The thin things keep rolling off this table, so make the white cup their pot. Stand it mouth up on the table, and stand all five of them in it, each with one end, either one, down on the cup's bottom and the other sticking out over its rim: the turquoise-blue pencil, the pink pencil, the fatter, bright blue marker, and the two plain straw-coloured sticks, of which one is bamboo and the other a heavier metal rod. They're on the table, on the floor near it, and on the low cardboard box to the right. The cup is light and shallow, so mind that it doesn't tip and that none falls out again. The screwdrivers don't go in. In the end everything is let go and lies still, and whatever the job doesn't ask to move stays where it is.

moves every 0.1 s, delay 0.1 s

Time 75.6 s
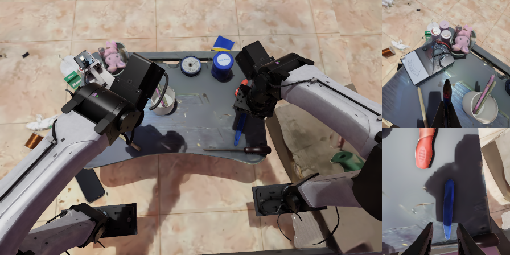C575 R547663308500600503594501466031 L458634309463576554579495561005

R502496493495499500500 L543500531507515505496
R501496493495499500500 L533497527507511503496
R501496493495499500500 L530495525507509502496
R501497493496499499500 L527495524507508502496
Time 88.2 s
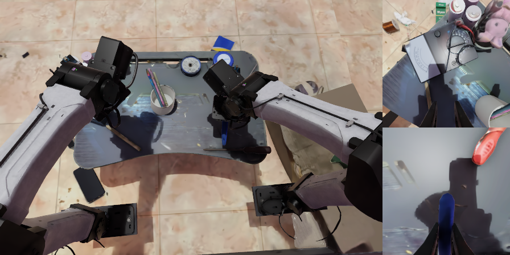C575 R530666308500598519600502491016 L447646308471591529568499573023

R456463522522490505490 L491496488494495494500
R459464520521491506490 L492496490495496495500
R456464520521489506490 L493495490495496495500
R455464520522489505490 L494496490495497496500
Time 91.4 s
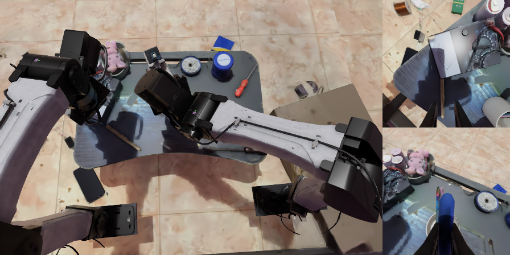C575 R484641321469565569591499542016 L439644303477596515558501582023

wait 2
R497500514500500501490
R494501529499501502490
R494502528
R496507534
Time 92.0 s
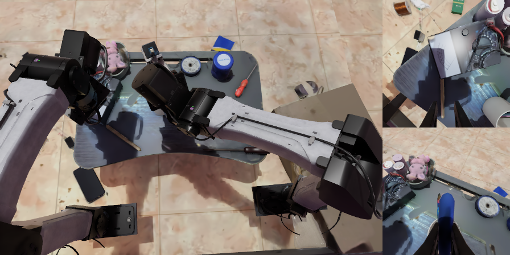C575 R482639326468564570591500541016 L439644303477596515558501582023

R495509534497500500490
R494508528
R500522515
R506533500498498499490
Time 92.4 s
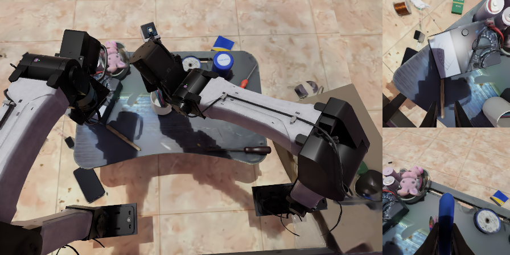C575 R480640336469563571592502538016 L439644303477596515558501582023

R507540495498498499490
R507536495497498498490
R502529496498498500490
R500524496
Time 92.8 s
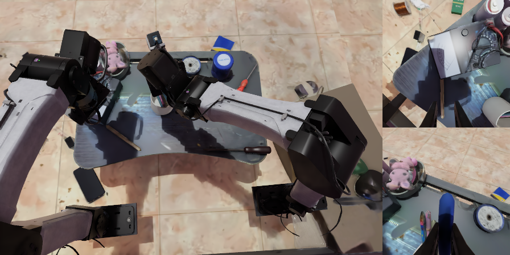C575 R482647336470564571592501538016 L439644303477596515558501582023

R501526494
R502527493497498499490
R501524493497498498490
R501521492497498499490
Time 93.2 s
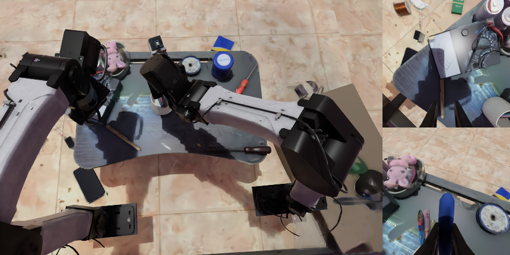C575 R482650336469563571592502538016 L439644303477596515558501582023

R501520490497498499490
R501522488497498498490
R501522487497498498490
R502521488497499498490
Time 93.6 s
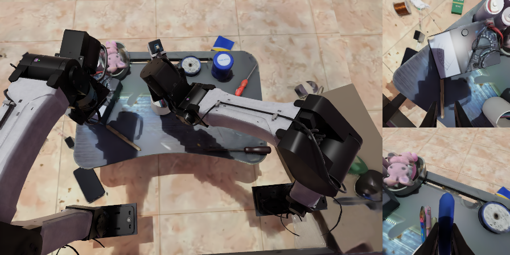C575 R481652334468563571592503539016 L439644303477596515558501582023

R503519491497499498490
R504517493497500498490
R504516494497500498490
R504516494497500498490
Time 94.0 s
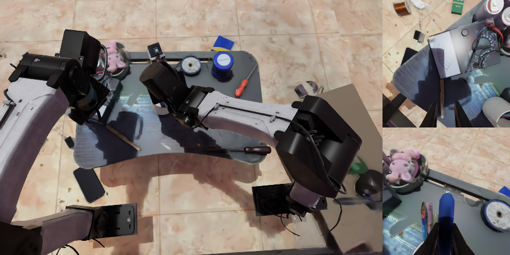C575 R481653333468563571592502540016 L439644303477596515558501582023

R504516494497500498490
R504516494497500498490
R504514495497500498490
R503509497
R501504498
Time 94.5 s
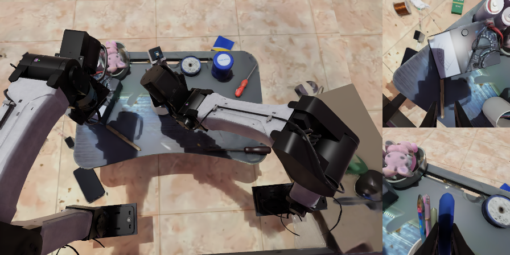C575 R482657332469564570592502540016 L439644303477596515558501582023

R501503498
R501503499
R501503499
R501503498
R501503499
R501503499
R501503499
R501503499
R501503499
R501502499
R501502499500500499516
R501502499500500499516
R501502499500500499513
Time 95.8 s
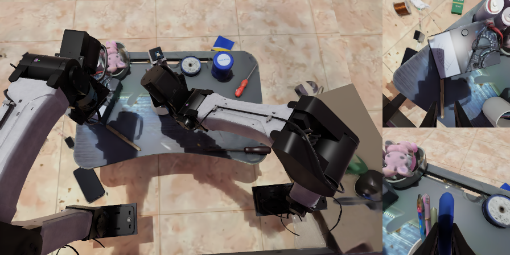C575 R482657332469565569592502539024 L439644303477596515558501582023

R499497501
R499494502
R499494502
R499494502
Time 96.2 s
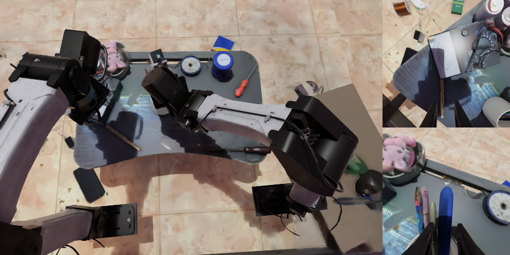C575 R482659331469566569592502539031 L439644303477596515558501582023

R499494502
R499494502
R499494502
R499495501
R499495501
R499495502
R499495502
R499495502
R503487497500499501500 L507511493499500500509
R507480492 L513523485499500500509
R509477490 L515527482499499500505
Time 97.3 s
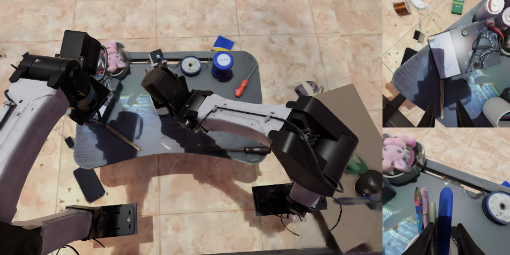C575 R483658331469566569592501540031 L439645302477596515558501582029

R518475488497497499500 L518527482
R529482486493495496500 L518525487503499499500
R541492486489493492500 L515522489503499499500
R549499489486491490500 L513518491
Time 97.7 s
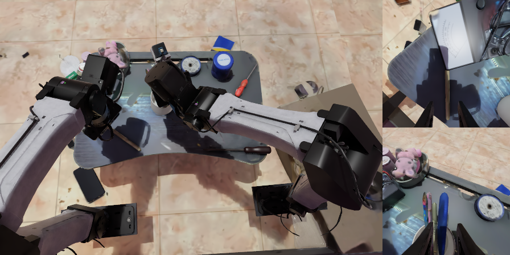C575 R486647329467565568591502542031 L444655295477596513558503581032

R544505491486492491500 L510512496503498500500
R543509489485490490500 L508509497
R541510486484489490500 L506507496
R540510486485489491500 L504506496
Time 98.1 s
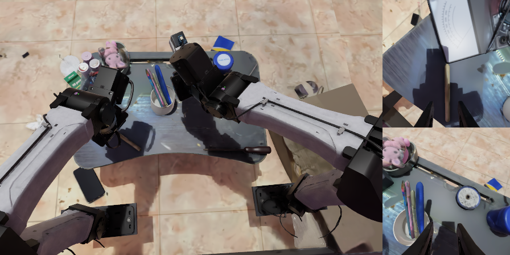C575 R500644329469574560589499546031 L446659293477596515558501582032

R529508488488491494500 L503505496
R523505488489492496500 L503504497
R519505489490492496500 L503503497
R518502490491493497500 L503502497
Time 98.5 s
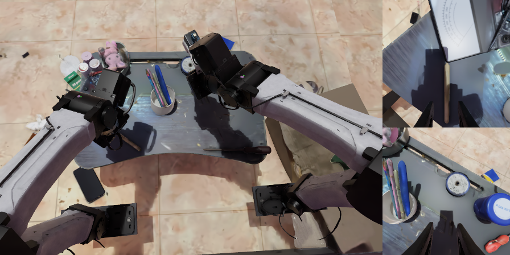C575 R509646328472582550585497552031 L447659293477596516557500582032

R517497494493495499500 L502503496
R513494495495495500500 L502503496
R510494495495495501500 L501502497
R509495495495496501500 L501501498
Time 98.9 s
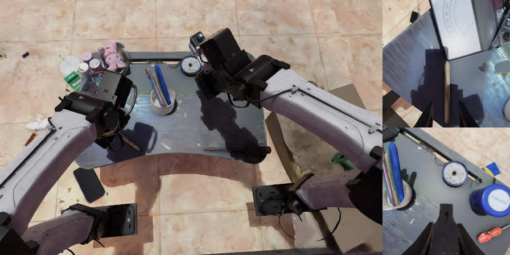C575 R514646327474586544583497556031 L447660292477596515557501582032

R509495496495497501500
R510495496496497501500
R507495496496497501500
R504495496497498502500
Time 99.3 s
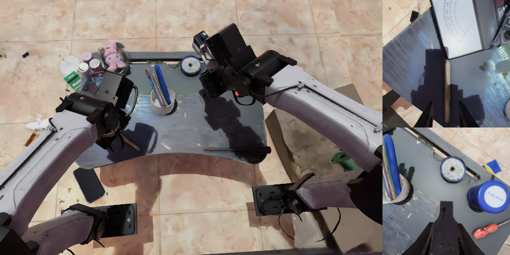C575 R517646327474587541582497558031 L448660292477596515557501582032

R501495497498498502500
R501496497498499503500
R501496498498499503500
R500496498498499503500
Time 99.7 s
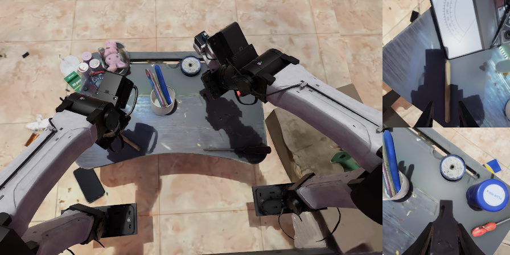C575 R518646326474588540581497559031 L448660292477596515557501582032

R500496498
R499497499
R500498499
hold
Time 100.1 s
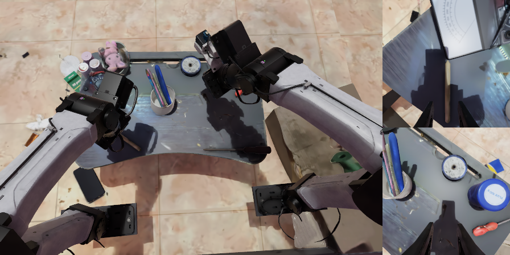C575 R518645326472588539581500559031 L448660292477596515557501582032

hold
hold
hold
L501513500
L502523500499501500500
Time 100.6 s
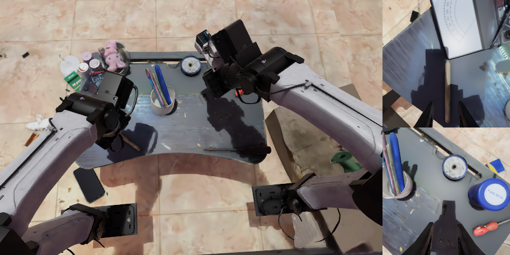C575 R518645326472588538580500559031 L448661292477596515557501582032

L503527501
L504526505
L504523506
L503521506
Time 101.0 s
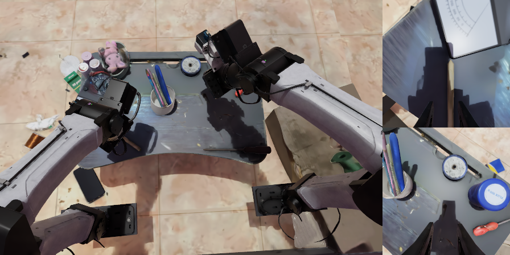C575 R518645326472588538580500559031 L448667290477596514558502582032

L503518505
L502516504
L502514504
L501514503
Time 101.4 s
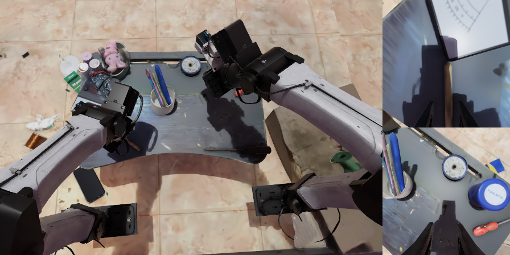C575 R518645326472588538580500559031 L448672291477596515558501581032

L501514502
L501514501
L501512501
L501509501
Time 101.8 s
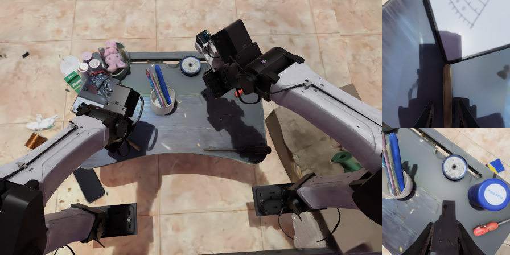C575 R518645326472588538580500559031 L448674291477596516558501582032

L501506501
L500506500
L500506499
L500506499
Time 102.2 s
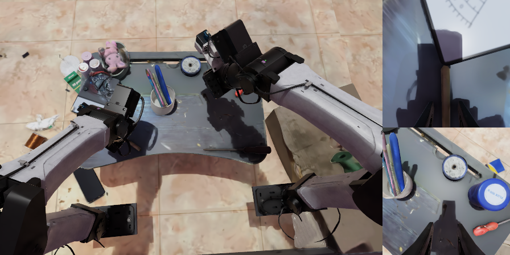C575 R518645326472588538580500559031 L449675292477596516558500582032

L500504499
L500503499
L500503499
L500503499
L500503499
L500503499
L500503499
L500503499
L500503499
L500503499
L500503499
L500502499499501500468
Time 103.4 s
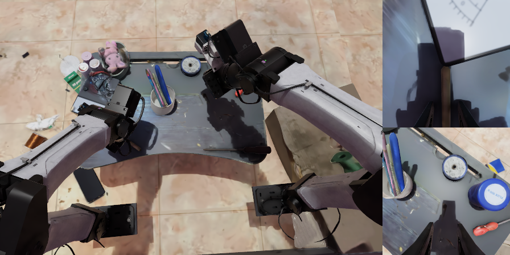C575 R518645326472588538580500559031 L449676292477596516558501582032

L500502499499501500468
L498502496498500500489
L498502495498500500492
L498502495498500500492
